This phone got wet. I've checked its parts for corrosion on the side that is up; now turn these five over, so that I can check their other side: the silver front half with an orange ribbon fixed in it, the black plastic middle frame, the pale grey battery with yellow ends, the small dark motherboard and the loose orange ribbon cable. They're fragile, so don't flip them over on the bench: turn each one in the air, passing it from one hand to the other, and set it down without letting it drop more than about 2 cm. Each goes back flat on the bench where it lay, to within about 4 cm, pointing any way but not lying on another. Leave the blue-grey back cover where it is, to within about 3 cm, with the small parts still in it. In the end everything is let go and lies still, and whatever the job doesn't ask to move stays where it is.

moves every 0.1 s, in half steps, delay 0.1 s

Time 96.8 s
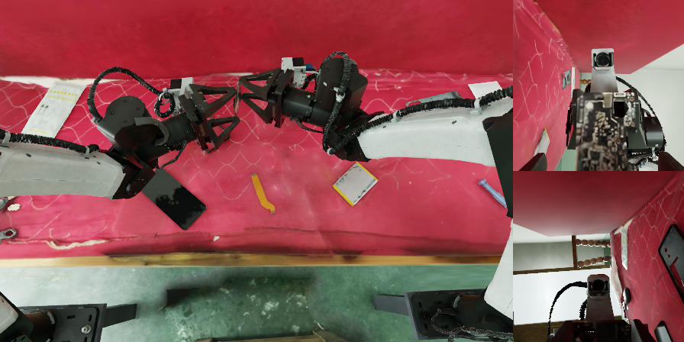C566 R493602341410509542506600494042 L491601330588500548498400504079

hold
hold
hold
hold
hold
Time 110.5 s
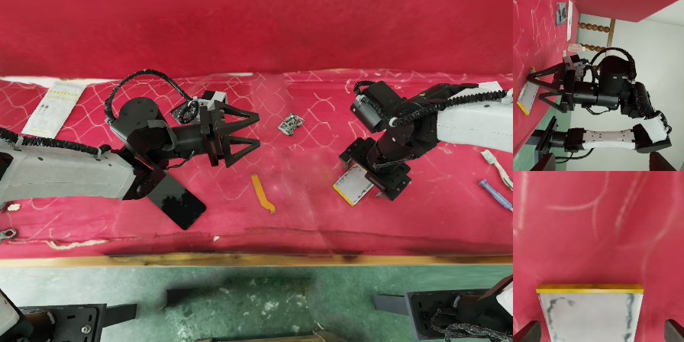C566 R562638303501600497567498426088 L502600314599499516496401515067

R503550496494502497500
R505548493492502497500
R500528502496502497500
R496510509500500500500
R496510511
R496510511
R496510511
R496510511
R496510511
R496510511
R496510511
R496510511
R497510508
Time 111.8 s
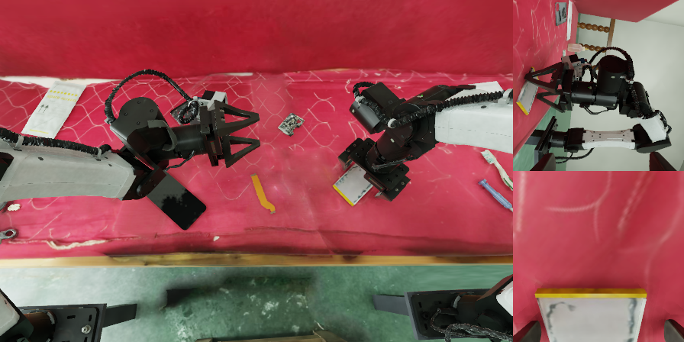C566 R562639304501600498567498426088 L502600314599499516496401515067

R499510504
R500508500
R500508500
R500508498
R500508498
R502508498
R502508498
R500508498
R500508498
R500508498
R502510498498500500468 L500502500498500500527
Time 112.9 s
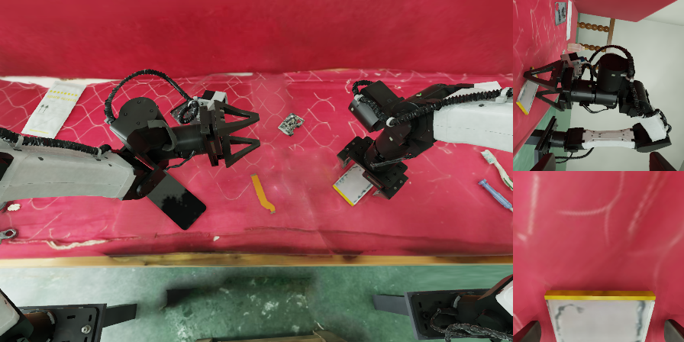C566 R561639304500600499567499426088 L502600314599498516496401515067

R500510498498500500468 L500502500498500500527
R505510493496502497482 L500502500500500500514
R506506491496502497493
R506506491496500497493
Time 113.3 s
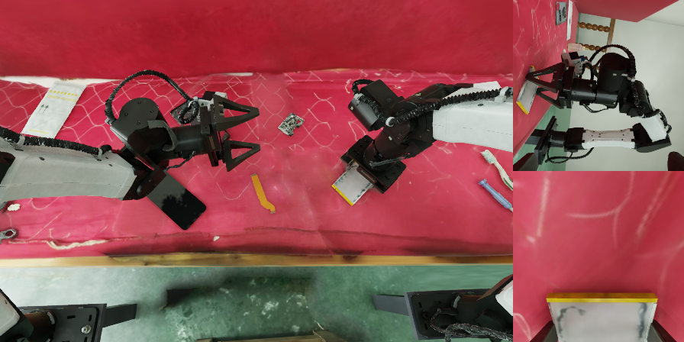C566 R561639305500600500567500426063 L502600314599499516496401515093

R506506491496500497493
R504470489496500499490
R502434488498498502490
R503406484495498503490
R504388478
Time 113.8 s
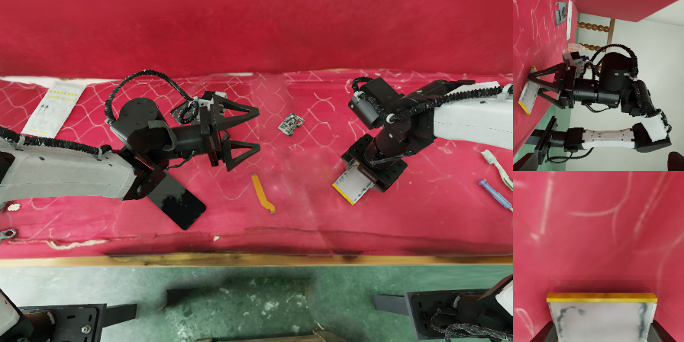C566 R561637306500600499567499426063 L502600314599498516496401515093

R481360491508496522504
R457338502520494538500
R424350529544490563490
R400372547563486580490
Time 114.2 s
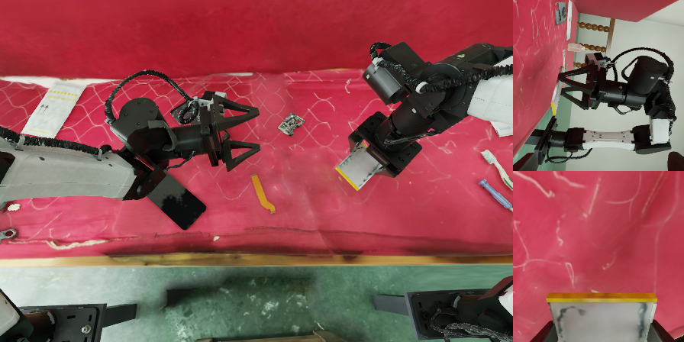C566 R557619309491599507567511426063 L502600314599498516496401515093

R397394544568484585490
R397404544570484586504
R401396543570482586500
R404382540574482586490
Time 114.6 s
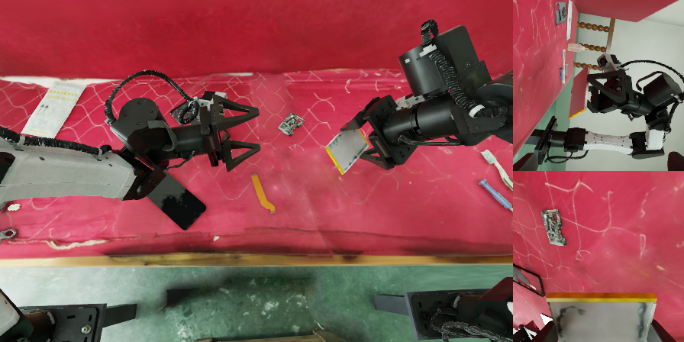C566 R547609314460586532559551438063 L502600314599498516496401515093

R410370529574482586490 L508496503
R415364521574480584490 L515492507502496500500
R423378513569480579504 L525500507500496502500
R430392508566480575500 L533506508499494504500
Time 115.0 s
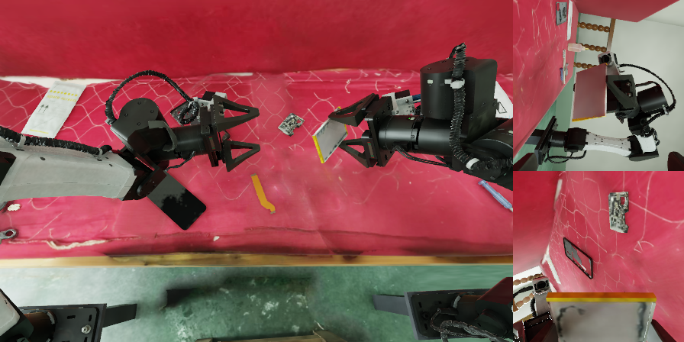C566 R538604318435559548541580457063 L502601314599499515496401515093

R438394495563480570490 L546506506497494504500
R442396485561480568490 L549504509497494504500
R449406479554480560490 L542500514500492502500
R458414474549482554490 L536498517500492502500
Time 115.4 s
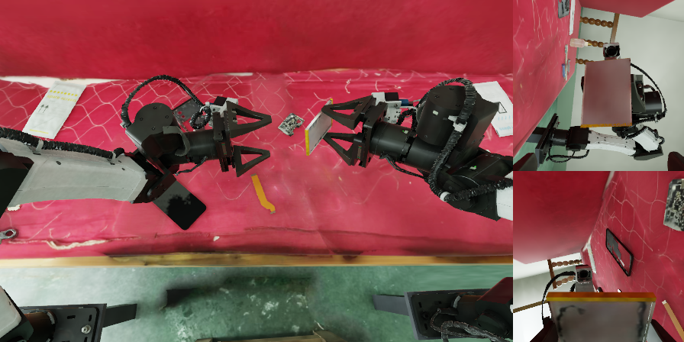C566 R532601319423531556520595475063 L508602311599499513497401516093

R466422474541482544504 L525498517500492502500
R470432472536484537500 L521494518500492502500
R482456478520490522490 L512492514500494500500
R491484482508494510490 L506490511500494500500
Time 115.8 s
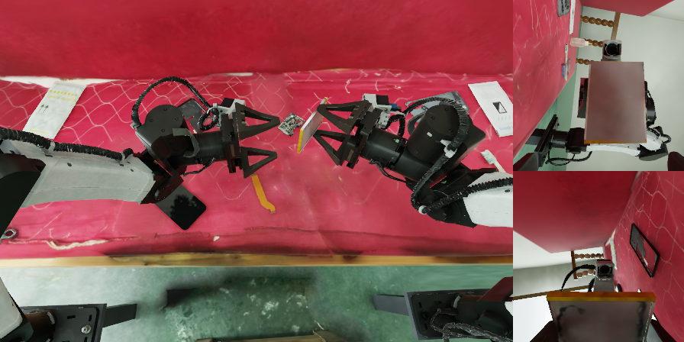C566 R528600320419514556507599486063 L511603311599499513497401516093

R495482483505494505490 L504492511500494500500
R495480483505494505504 L504492511500494500500
R495480481505494505500 L504492511500494500500
R495478481507494507490 L504492511500494500500
